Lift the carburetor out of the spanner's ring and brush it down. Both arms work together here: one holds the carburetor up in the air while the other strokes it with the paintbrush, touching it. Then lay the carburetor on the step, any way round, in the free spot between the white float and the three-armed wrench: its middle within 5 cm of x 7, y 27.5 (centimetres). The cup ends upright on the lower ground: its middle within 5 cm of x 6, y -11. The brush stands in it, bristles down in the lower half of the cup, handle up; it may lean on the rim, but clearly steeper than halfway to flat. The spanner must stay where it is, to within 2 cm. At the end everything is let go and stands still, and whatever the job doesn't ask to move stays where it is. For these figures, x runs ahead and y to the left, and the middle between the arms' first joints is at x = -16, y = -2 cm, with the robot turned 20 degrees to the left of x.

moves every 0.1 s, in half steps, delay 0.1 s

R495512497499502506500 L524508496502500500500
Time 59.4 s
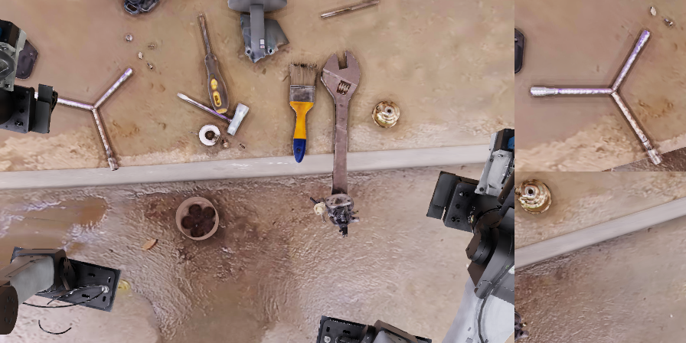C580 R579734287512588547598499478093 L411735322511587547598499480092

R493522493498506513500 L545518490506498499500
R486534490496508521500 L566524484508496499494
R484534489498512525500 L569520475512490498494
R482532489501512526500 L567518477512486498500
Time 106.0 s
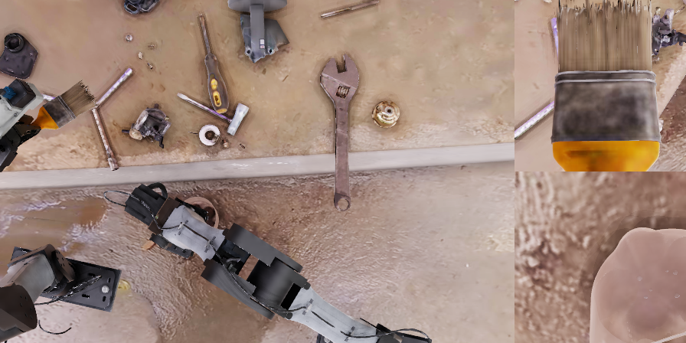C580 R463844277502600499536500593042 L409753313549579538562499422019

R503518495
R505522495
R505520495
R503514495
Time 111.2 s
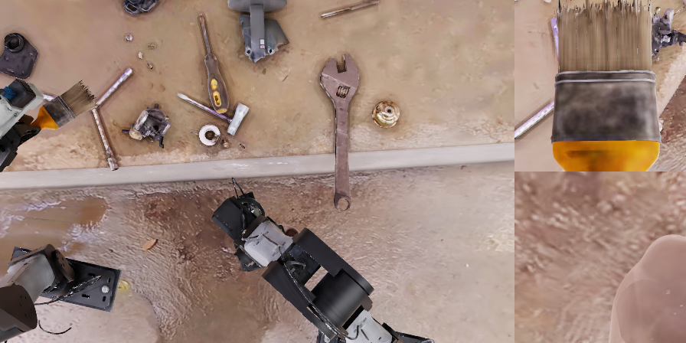C580 R507838266505600496597496523006 L409753313549579538562499422019

R546480508505548507495
R534486510505540507495
R528494511505534505495
R518506511505524505495
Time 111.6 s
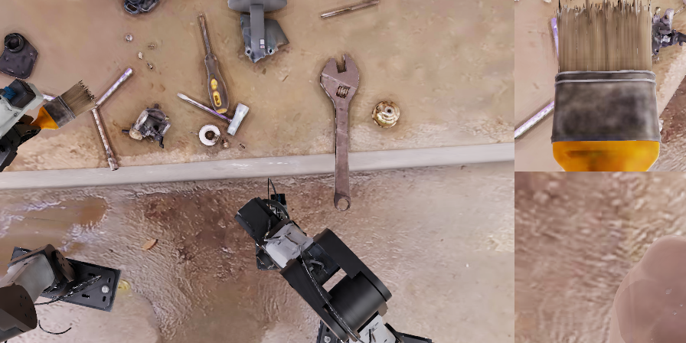C580 R513839265504600495600496506006 L409753313549579538562499422019

R510516510505516505495
R506512509503510504495
R511518502500508500495
R509518502500506500495
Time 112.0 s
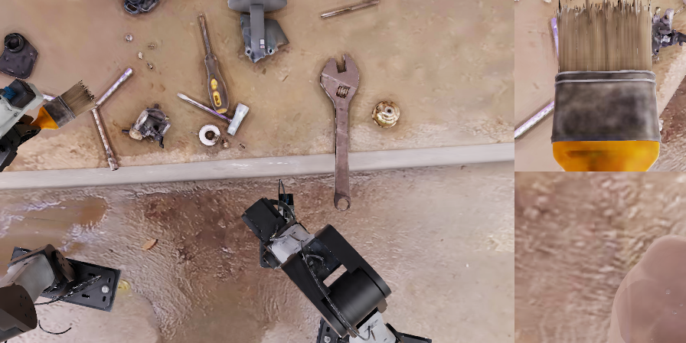C580 R514841266502600497600498501006 L409753313549579538562499422019

R507520505
R509516504
R507514505
R507514505
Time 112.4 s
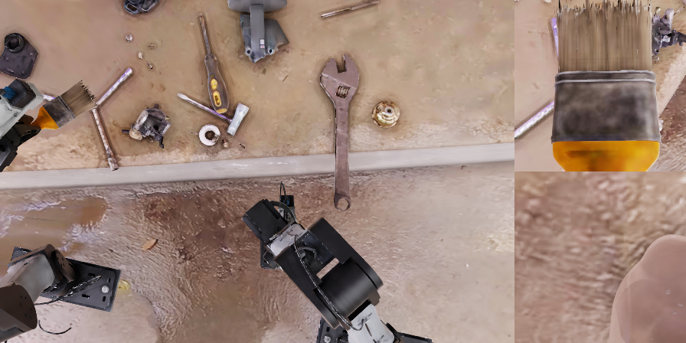C580 R514845266502600497600498500006 L409753313549579538562499422019

R507514505
R509510504
R507504505
R507500505
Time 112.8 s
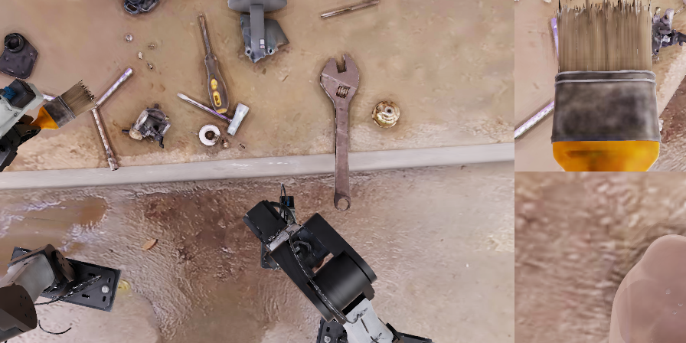C580 R514847266502600497600498500006 L409753313549579538562499422019

R505498507
R505498507
R505498507
R505498507
R505498507
R503498506
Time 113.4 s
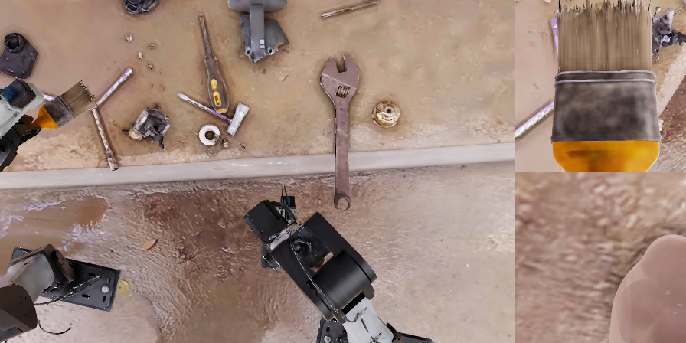C580 R515847266502600497600498499006 L409753313549579538562499422019

R501498504
hold
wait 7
R498498500500500502533
R500498500500500502533
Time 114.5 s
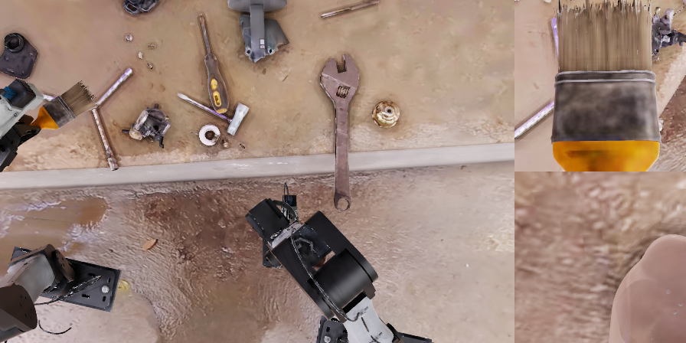C580 R515847267502600497600498498027 L409753313549579538562499422019

R500498500500500502521
hold
R496498501
R496498501
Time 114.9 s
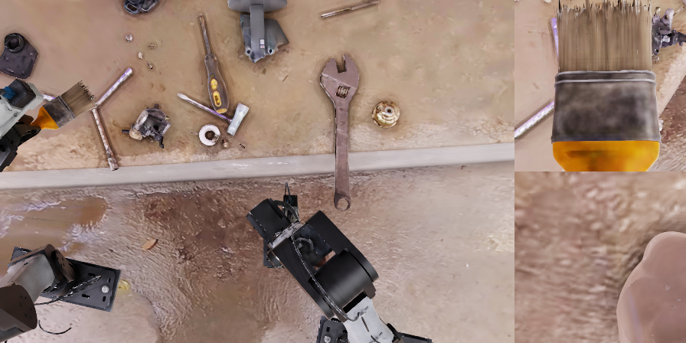C580 R516847266502600497600498498038 L409753313549579538562499422019

R498498500
R498498500
hold
R498496498
R498496500
R496496501
R496496501
R496496501
R496496501
R496496501
R496496501
R496498501
R496496503
R498468502
R496440503
R493418507 L519504490497504505490
R490412510 L535508479496508509490
R492424510 L540510476494510511490
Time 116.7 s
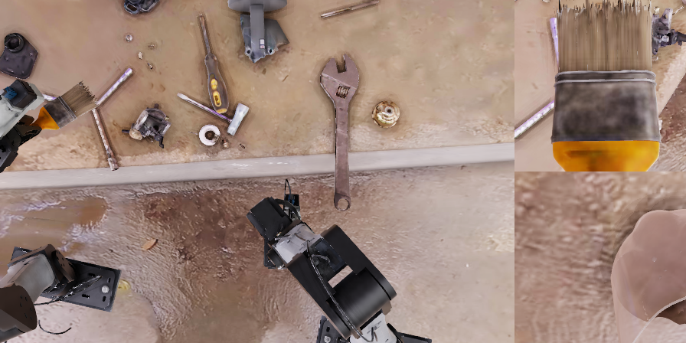C580 R516835265503600496600497498038 L413753311549580535559499420019

R488428514505500503500 L549514471493510516490
R485426519505500503500 L557520467490510520490
R485422519507500505500 L564522460488510523490
R494420521505504507500 L562522460488508525490
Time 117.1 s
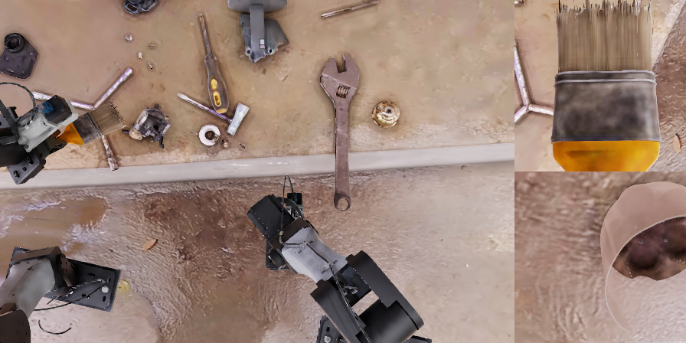C580 R517825265503600495600497498038 L424755305546584527550501413019

R506422521502508510500 L558524463487506527490
R514426522500512510500 L557526465487504527490
R506448521502508510500 L531520480491496520490
R514462520500510512500 L531520482494496521490
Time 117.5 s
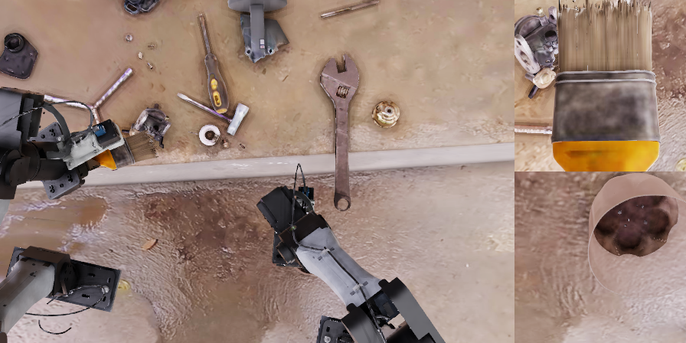C580 R520814266501600494600499491038 L435758298539590517540500408019

R530470517494516513500 L543520478494500523490
R546468516492520514500 L560524471493506526490
R527474513496512513500 L536520487495498519490
R527478513494510513500 L537518491498496521490
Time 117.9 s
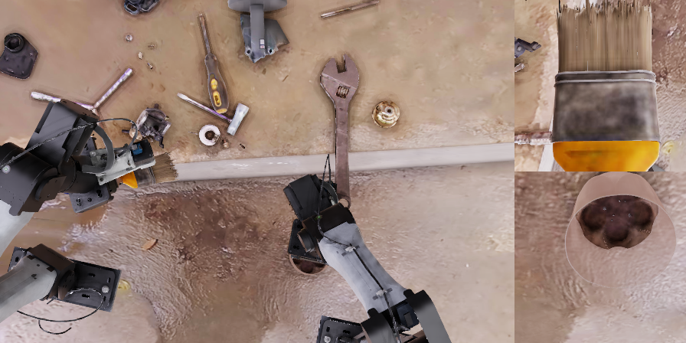C580 R528810268494599489597503477038 L445761291530595509533499405019

R534480510492512514500 L549518489500500520490
R545478514491518516500 L566520482498506523490
R526480518496510513500 L546508496503500516490
R526478520499510514500 L549506499506500513490
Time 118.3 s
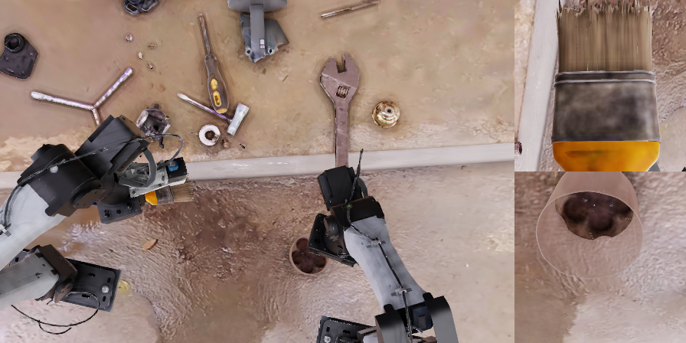C580 R535809268488598484594506466038 L453766286520598502526496404019

R532476520497514515500 L558508495507502515490
R546476520493518516500 L575516486505508517490
R528480519498510513500 L554512496506502511490
R530484519496510513500 L555512498508502511490
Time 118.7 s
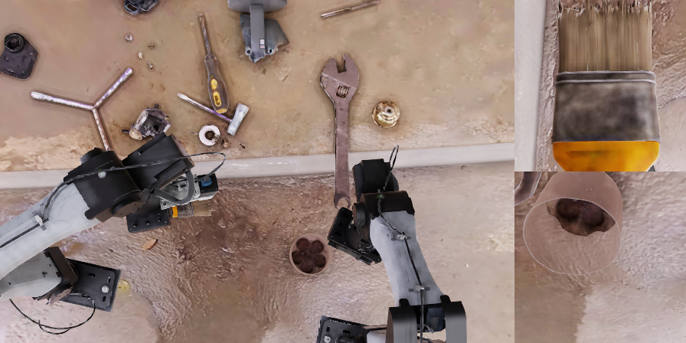C580 R542806269480596482589510455038 L462770282511599499520497402019

R537486513492512514500 L562514497508504511490
R550484517490518514500 L579524487505510515490
R532488517494510511500 L556518496506504511490
R530492517494510511500 L556518496508504509490
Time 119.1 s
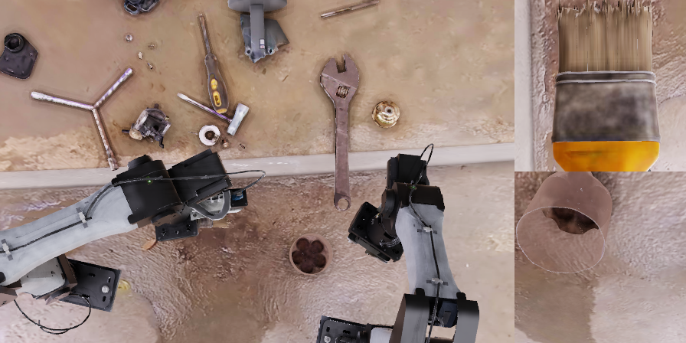C580 R550804270472594480582512444038 L471774278503600497515496401019

R535492516492514514500 L566520494508506509490
R546494518490520514500 L581530487508512511490
R532496517494512511500 L558526493508508509490
R527498515494512511500 L558524495508506509490
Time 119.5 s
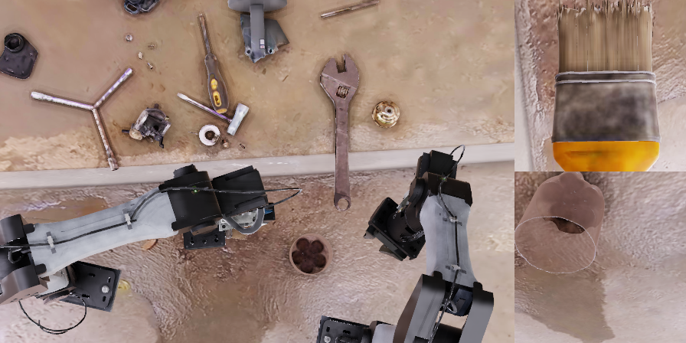C580 R556803271465591478575513435038 L480779275497600496509496400019

R531500515492516514500 L566524496510508508490
R542502517490520514500 L579536489508512513490
R529502515494514511500 L553530492508508511490
R525506516494514511507 L551530493508508511490
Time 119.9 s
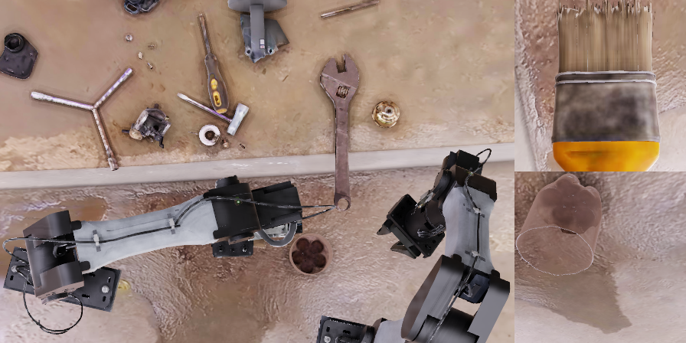C580 R562804272458588477567513426039 L491785272492600496503496400019

R525510516492518514507 L557530491508508511490
R533514516489522516500 L573542487508512513490
R535518514487526517500 L569554487507512515490
R538522517487530517500 L567558490506510513490
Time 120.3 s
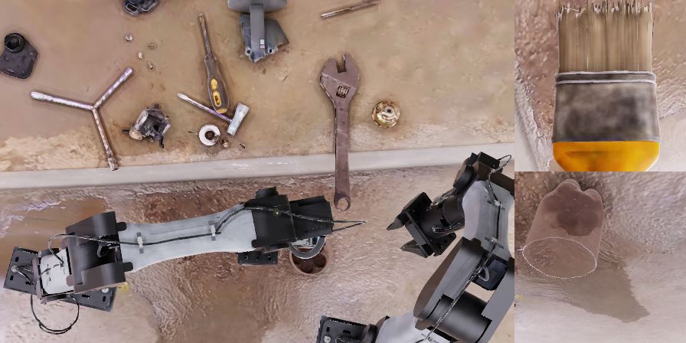C580 R567806274450584478557512419044 L500791269486599496498496400019

R529518515488524514500 L552546496508506509490
R529520515487528517508 L547552500508506509490
R532522517487530517508 L545556502510504508490
R529520515488528514500 L539552503509504506490
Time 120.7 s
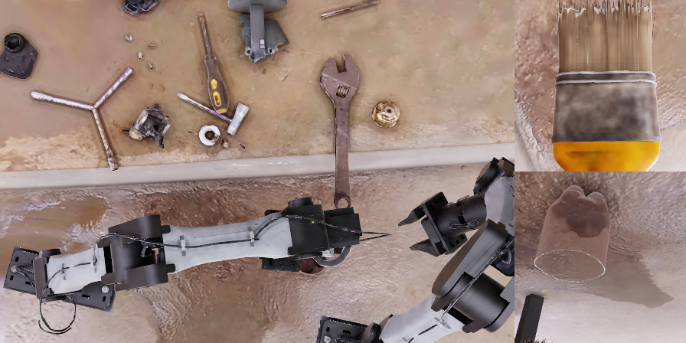C580 R573810275441578480544510411052 L508799268482598496496496400019

R527520513486528515500 L529552503509502506490
R527518515486526515500 L525544505509502504490
R527520515486526513500 L525540505509502504490
R525520514488524512506 L521536504509502504490
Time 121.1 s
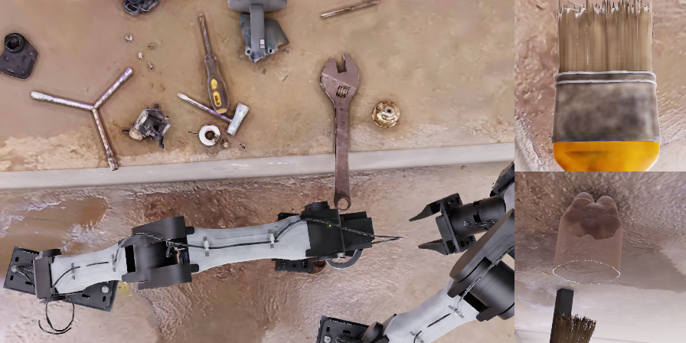C580 R578813276434573483531506405052 L512806268479598497495496400019

R521516512490522512506 L517530503509502504490
R518514511490520510500 L513522504507502505490
R514512508492516510500 L511518504509502502490
R512512510492514510500 L507514505509502502490
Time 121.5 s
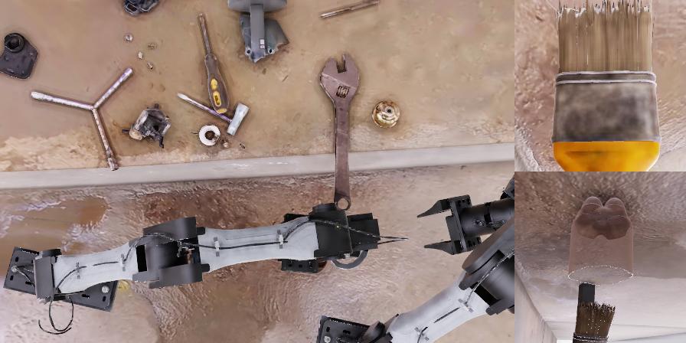C580 R581815277429570487521503402057 L514809268478597497495496400019

R512512508492514510500 L505512503509502502490
R512512508493514507500 L505512503509502502490
R509510506493512507500 L505512503509502502490
R509510506495510507500 L505512503509502502490
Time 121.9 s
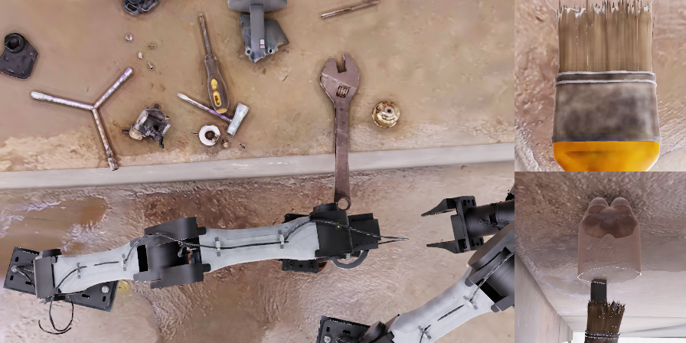C580 R583816278428568489516501401057 L514810268478597497495496400019

R505508505495508507500 L505510503509502502490
R503506504497506505500 L503508504506502501490
R501504504497504505500 L503504504
R501504504497504505500 L501502504
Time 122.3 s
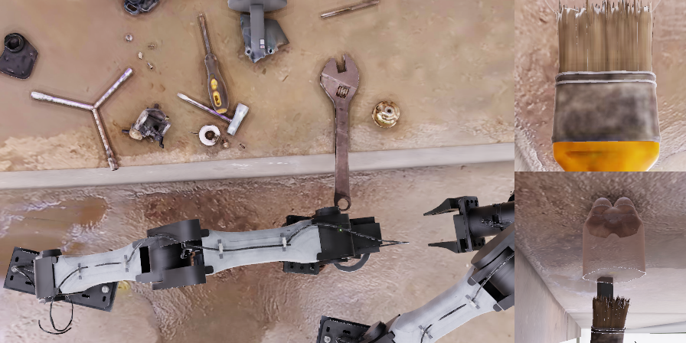C580 R584817278427567490514500401057 L514811268477597499494498400019

R501504504 L501502504
R501506504 L501502504
R501506504
R501506504
R501506504
R501504504
R498504502
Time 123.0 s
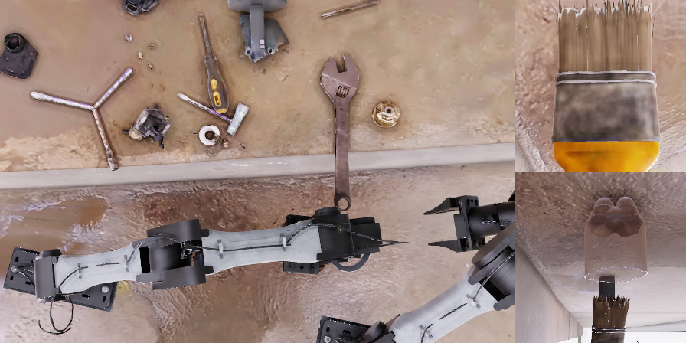C580 R584817278426566490513499401057 L514811268477597500494499400019

hold
hold
hold
hold
hold
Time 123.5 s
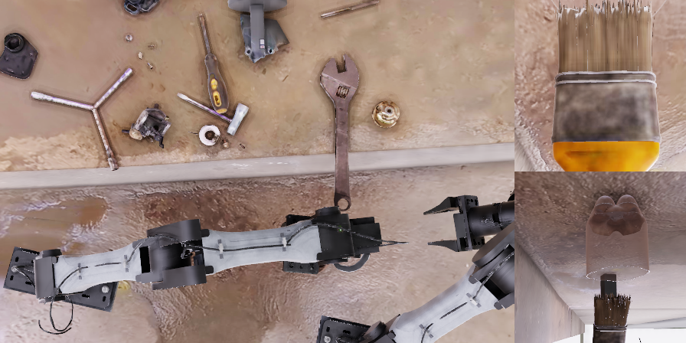C580 R583817279425566490512499401057 L514811268477597500494499400019

hold
hold
hold
L503520495
L507544493500500502490
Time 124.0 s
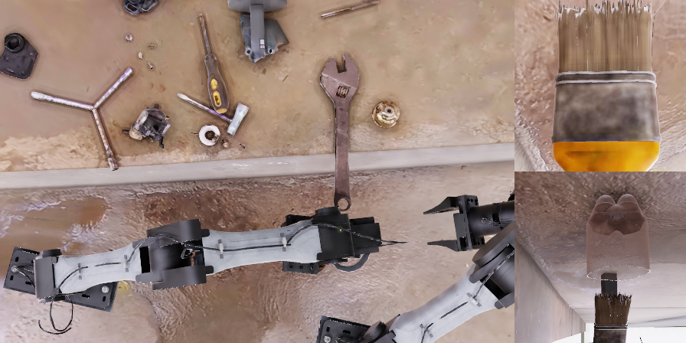C580 R583817279425566490512499401057 L515812268477597501494499400019

L506564489
L504580487499500508490
L500580490499500508490
L501574492499498506490
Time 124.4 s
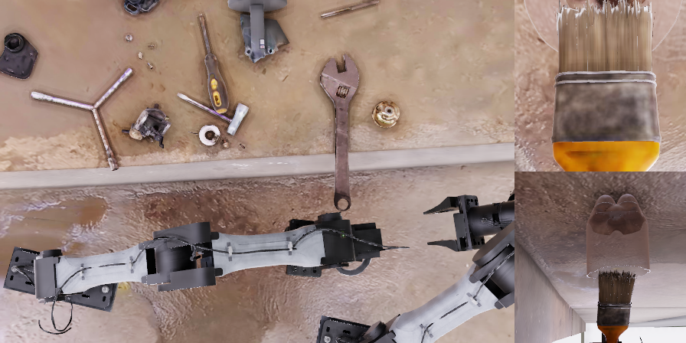C580 R583817279425566490512499401057 L516823267476597501494500400019

L505562495
L503554495
L501544496
L508536497
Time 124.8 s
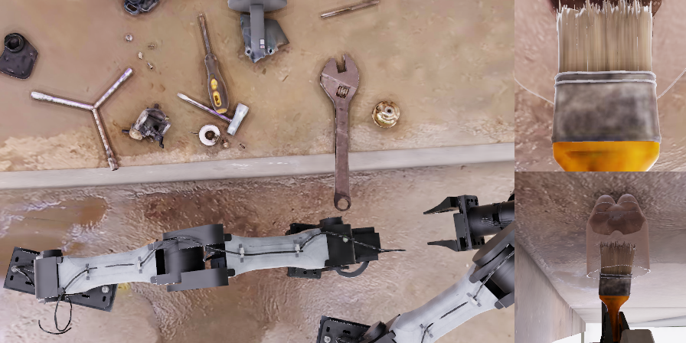C580 R583817279425566490512499401057 L516831266475597501495499400019

L512528498
L514528497
L514524497
L512518498
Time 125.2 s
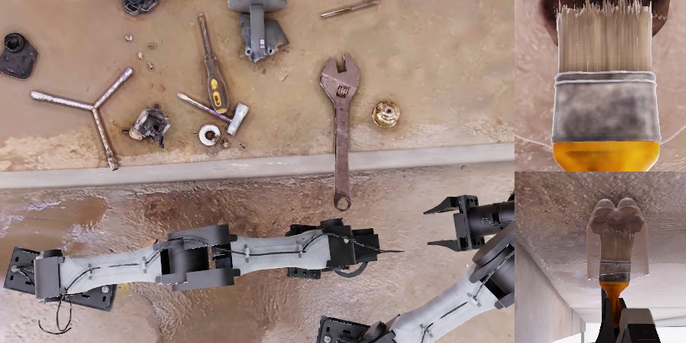C580 R583817279425566490512499401057 L517834266474597501495499400019

L510524498
L510528498
L510534498
L504530499
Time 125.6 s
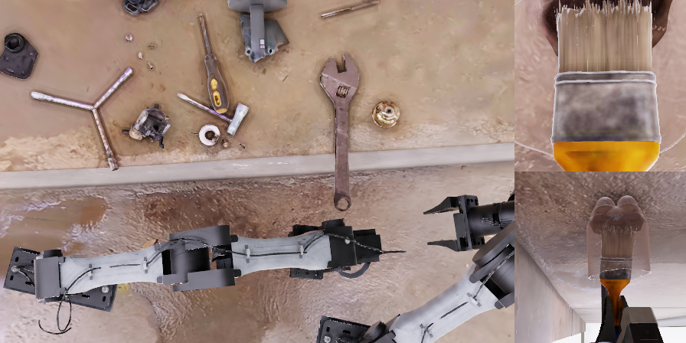C580 R583817279425566490512499401057 L518837266475597501495500400019

L506516499
L512502500
L512500500
L512502500
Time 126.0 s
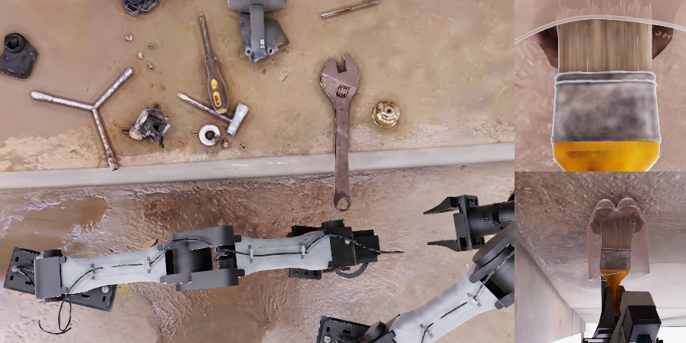C580 R583817279425566490512499401057 L517838266474597501495499400019

L510502498
L510502498
L510502498
L508502499
L510502498
L508502499
L510502498
L508502499
L510502498
L508502499
L510502498500500498534
L508502499500500498534
L510502500500500498525
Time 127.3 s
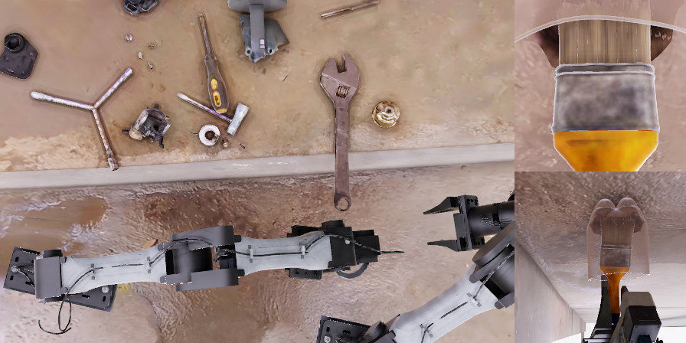C580 R583817279425566490512499401057 L518838266474597501495500400051

L510502498
L510504498
L506506499
L504506499
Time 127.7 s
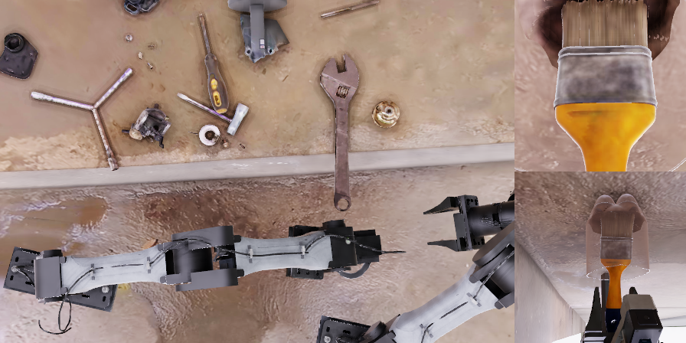C580 R583817279425566490512499401057 L519838266475597501495500400052

L504506499
L504506499
L504506499
L510482498499500494500
L518458499498500488500
L520432498497500484500
L528402499498502478500
L528374499498502476500
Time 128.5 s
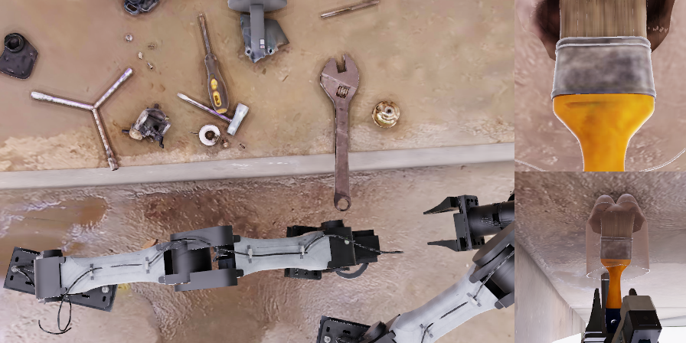C580 R583817279425566490512499401057 L519832266479598501495500400052

L518364499498502478500
L489364498496500480500
L460366495497500482500
L442378494495502474500
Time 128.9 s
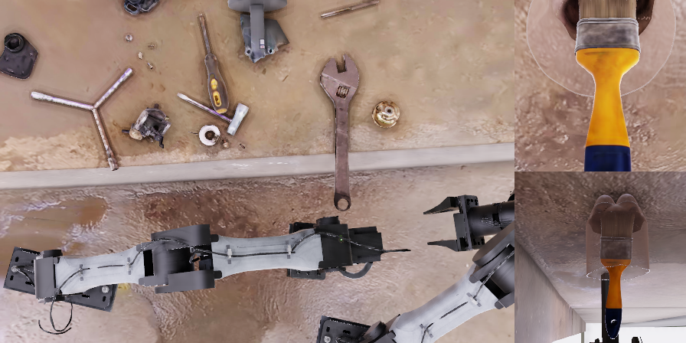C580 R583817279425566490512499401057 L516813266487599502495501400052

L438388495494502469500
L438408493495502470500
L444426496493502475500
L459448499494502481500
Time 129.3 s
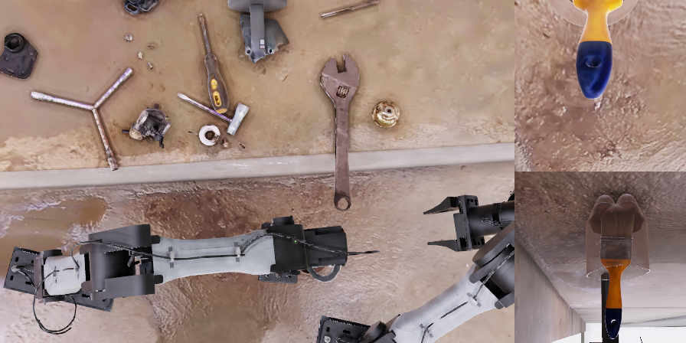C580 R583817279425566490512499401057 L507801264501600501495502400052

L470460502495504487500
L486472501496504491500
L494478501497504492500
L502482502497504492500
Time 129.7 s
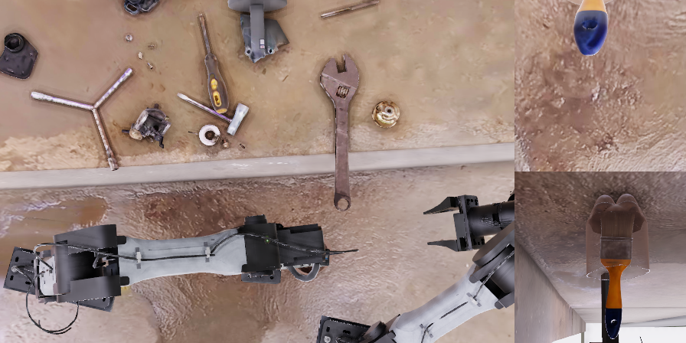C580 R583817279425566490512499401057 L503798264504600501495501400052

L503482504497504492500
L503480504497502492500
L503480504497502494500
L503480504497502494500
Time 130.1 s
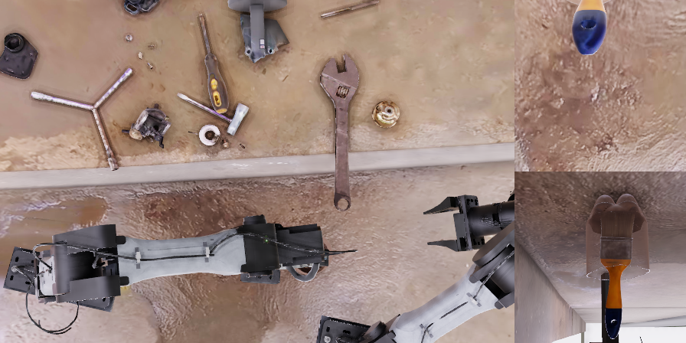C580 R583817279425566490512499401057 L503798264505600501495501400052

L503480504497502492500
L505480503497502492500
L503480504497502494500
L503478504497502494500
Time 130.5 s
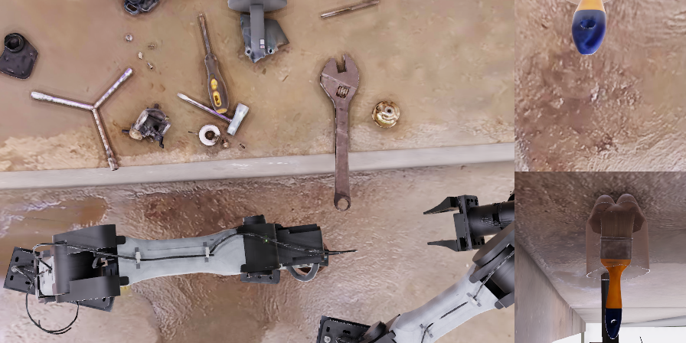C580 R583817279425566490512499401057 L503798264505600501495501400052

L505478503497502492500
L505478503497502492500
L505478503497502494500
L503478504497502494500
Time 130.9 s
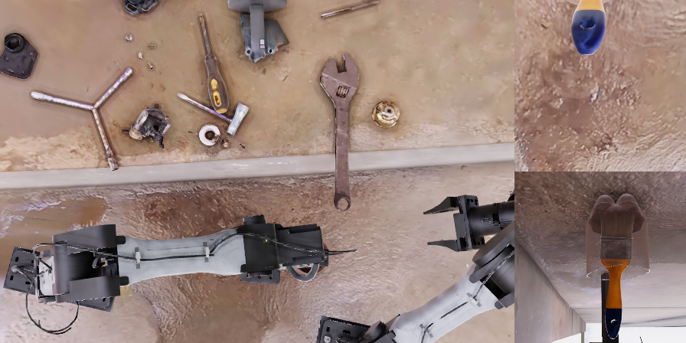C580 R583817279425566490512499401057 L503798264505600500495501400052

L505478505497502492500
L505478505497502492500
L503478504497502494500
L503478504497502494500
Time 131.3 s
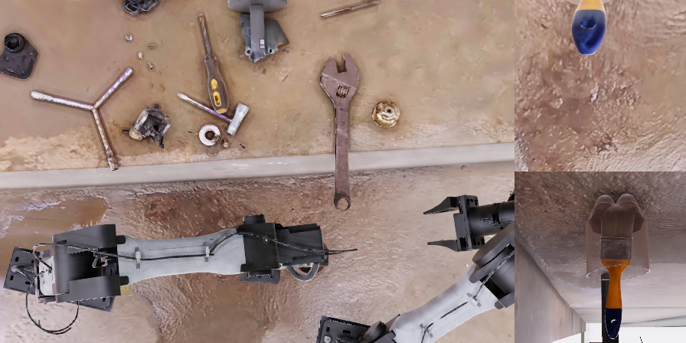C580 R583817279425566490512499401057 L503798264505600500495501400052

L505478503497502494500
L505478503497502494500
L505478503497502492500
L505478503497502492500
done
